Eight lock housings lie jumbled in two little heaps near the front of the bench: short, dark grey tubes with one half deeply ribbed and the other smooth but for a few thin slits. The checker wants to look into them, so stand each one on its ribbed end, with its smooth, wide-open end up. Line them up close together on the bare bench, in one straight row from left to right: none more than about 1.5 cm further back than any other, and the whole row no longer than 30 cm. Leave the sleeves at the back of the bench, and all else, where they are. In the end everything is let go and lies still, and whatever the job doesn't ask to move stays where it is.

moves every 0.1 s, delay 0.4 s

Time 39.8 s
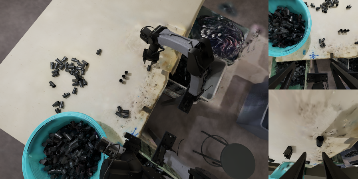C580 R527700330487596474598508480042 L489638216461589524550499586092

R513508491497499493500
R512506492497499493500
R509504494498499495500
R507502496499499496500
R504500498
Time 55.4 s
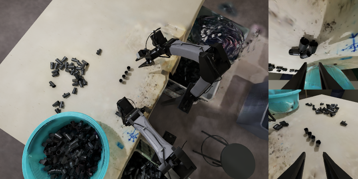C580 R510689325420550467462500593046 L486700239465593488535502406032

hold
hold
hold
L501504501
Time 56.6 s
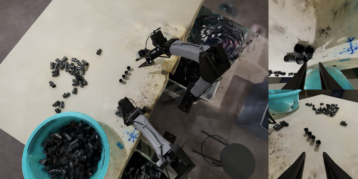C580 R510689325420550467462500593046 L488705238467593485534497406032

L499513502502498501500
L500510500
L497504503503498501500
L494499507504498503500
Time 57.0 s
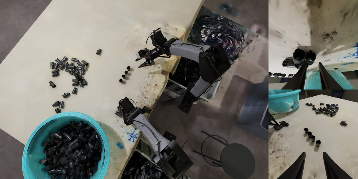C580 R510689325420550467462500593046 L487708239466593486533498406032

L494499508504498503500
L494499507504498503500
L495499507504498503500
L495499506503498502500
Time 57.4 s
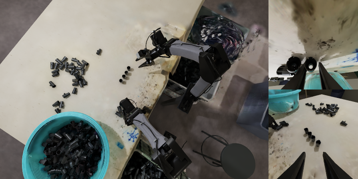C580 R510689325420550467462500593046 L489712237468593484533495406032

L497499504502499501500
L498499503
L498498502
L499498502
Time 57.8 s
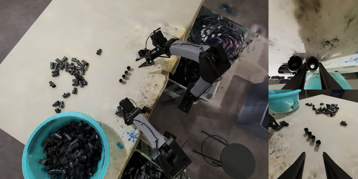C580 R510689325420550467462500593046 L488712238466593485534497406032

L499498502
L499498502
L499499502
L499499502
L499499502
L499499502
L499499501
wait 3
L500500500501500500479
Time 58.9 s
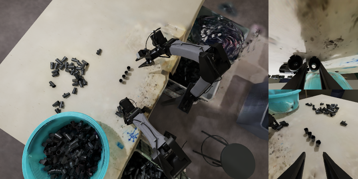C580 R510689325420550467462500593046 L487712239466593486535499406032

L500500500501500500479
L500500500501500500489
L500499500501500500490
L501499499500500500490
L501499499500500500490
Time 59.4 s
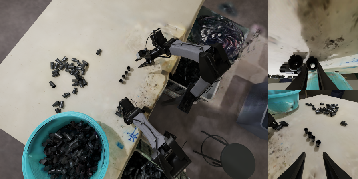C580 R510689325420550467462500593046 L487712239466593486535499406022

L505492497499500498490
L508485496499500496490
L515478500501498488490
L520470504504495482490
L522469520511489469490
L524473530516483457490
L518480542521478448490
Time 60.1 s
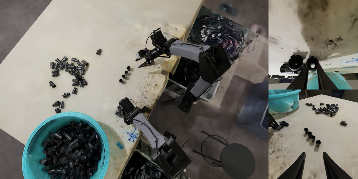C580 R510689325420550467462500593046 L488711239467593486534498406021

L518489548524476442490
L515491553528476441490
L511486558532476443490
L501484563538477448490
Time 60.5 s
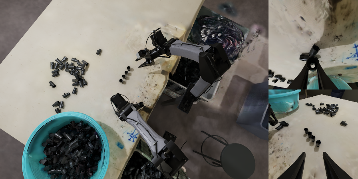C580 R510689325420550467462500593046 L486701251489599501542506410021

L493483566541478451490
L489489562540480457490
L485494559539482463490
L488503547529486473490
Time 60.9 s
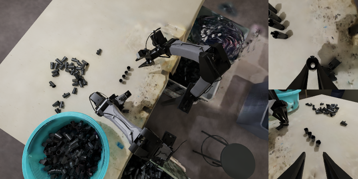C580 R510689325420550467462500593046 L481701269530589534564508423021

L490509537520490481490
L498517520509495487490
L503524509502498490490
L508524502499500491490
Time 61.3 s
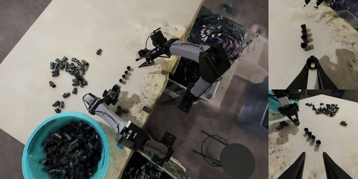C580 R510689325420550467462500593046 L477703286547556568580506440021

L511520500499501491490
L510512501500501493490
L509507502501501494490
L508505502501501494490
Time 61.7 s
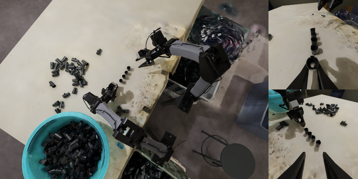C580 R510689325420550467462500593046 L474707292546546576584505446021

L508505502501501494490
L509505502501501494490
L508505502501501494490
L508504502501501495490
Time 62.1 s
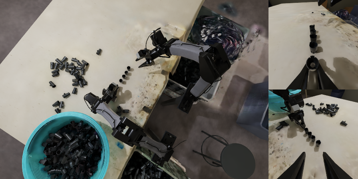C580 R510689325420550467462500593046 L474710292547546576584503446021

L506502502501500496490
L504499501
L502499500
hold
hold
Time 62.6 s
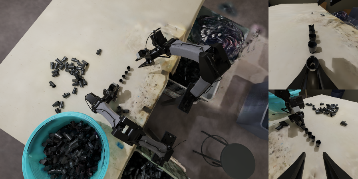C580 R510689325420550467462500593046 L475711292549544576584500446021

hold
hold
L499498500
L499497500
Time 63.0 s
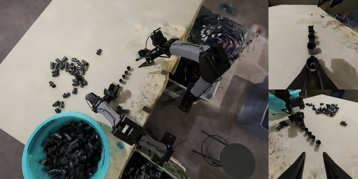C580 R510689325420550467462500593046 L476711293550542576584498446021

L499497499
L499497499
L499498499
L499498499499500501527
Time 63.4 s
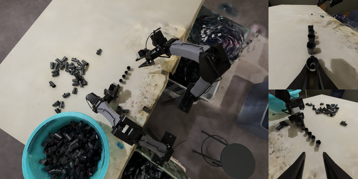C580 R510689325420550467462500593046 L476712293550542576584498446021

L499498499499500501527
L499497499499500501518
L499498499
L499498499
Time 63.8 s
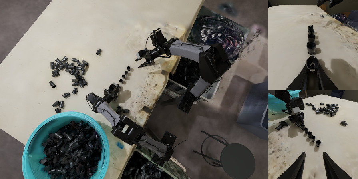C580 R510689325420550467462500593046 L477712293550542576584498446025

L499497500
L499497500
L499497500
L500496500
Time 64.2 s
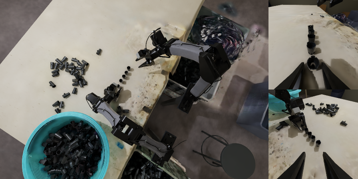C580 R510689325420550467462500593046 L476712293550542576584498446047

L499496500
L499496501
L499496501
L498496501
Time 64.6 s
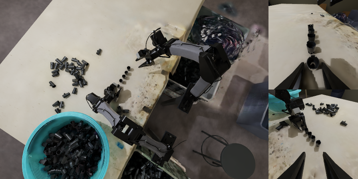C580 R510689325420550467462500593046 L476712292549543576584498446047

L498496501
L498496501
L498496501
L498497501
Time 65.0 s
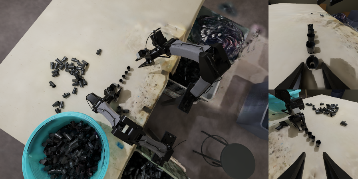C580 R510689325420550467462500593046 L477712292550543575584497446047

L499498501
hold
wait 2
L501496500
L501491499
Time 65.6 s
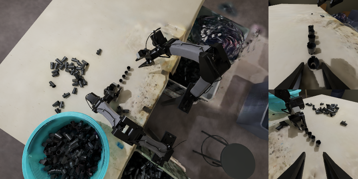C580 R510689325420550467462500593046 L476711293549543576584498446047

L502483499
L502477499499500498500
L497471502500499500500
L492468505501498502500
L487473507503492505495
L482479508505486506495
L484487503504479505500
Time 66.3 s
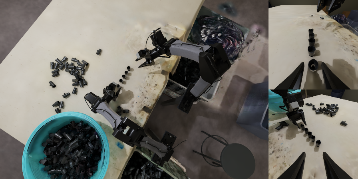C580 R510689325420550467462500593046 L476706293549543576584499446047

L483492500504475504500
L482494496503469504500
L479490495504465504500
L477488488505457504500
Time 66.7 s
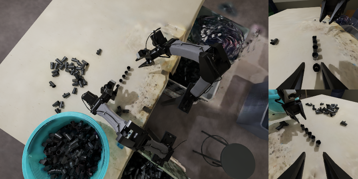C580 R510689325420550467462500593046 L474695294542543580588504452043

L475485484506450504500
L481488473505442502500
L485488465506435501500
L492494457504434501500
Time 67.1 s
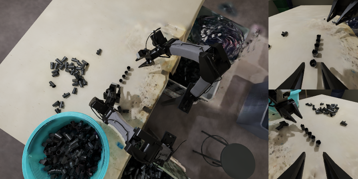C580 R510689325420550467462500593046 L475695288518545587597503478043

L495497452503434501500
L496499450503436502500
L498501447503437503500
L501502443502438505500
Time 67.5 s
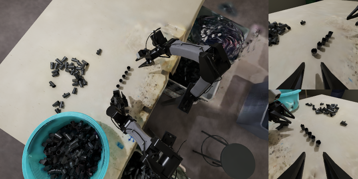C580 R510689325420550467462500593046 L479697277476551582596501528043

L504503438501437505500
L510505437501440505500
L515506437501442506500
L514507451502454505500
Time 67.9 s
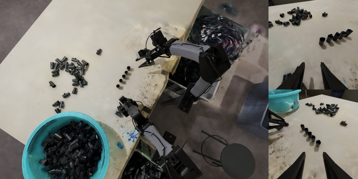C580 R510689325420550467462500593046 L486699266439555557570503572043

L511502469504464504500
L504503483505478504500
L503509490503488503500
L501512490500493504500
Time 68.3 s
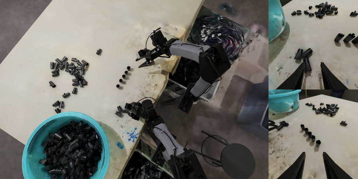C580 R510689325420550467462500593046 L493701254420557521529505596043

L499511491498495504500
L498510490497495504500
L498509490497495504500
L498509490497496504500
